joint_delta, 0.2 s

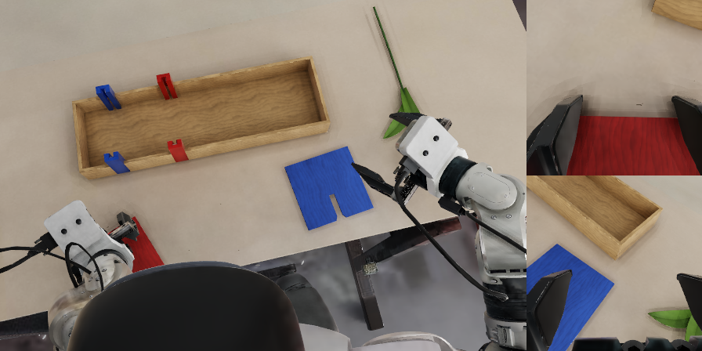R joints 9 -49 -25 -22 24 25 51, 268 -216 94, 65 54 -53, 71 -68 18, 81. L joints 2 9 2 -47 -76 65 86, 217 186 11, 59 31 -74, 46 -89 0, 65. Camera 70 -32 682, 28 -4 -96, -14 -99 0

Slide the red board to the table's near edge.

L511501490505532491469500
